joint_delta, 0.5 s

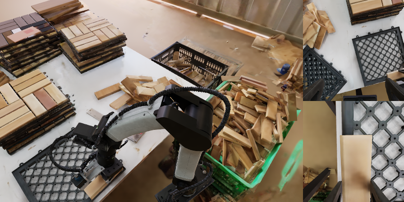R joints 42 91 51 -43 -15 -62, 181 -8 43, -8 29 -95, 97 25 -1, 43. L joints 12 77 97 -84 7 11, 275 266 303, 45 -3 -89, -2 -100 2, 94. Camera -124 -1 727, 55 -37 -74, -55 -83 0

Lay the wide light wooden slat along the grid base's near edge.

R499500497504507507486
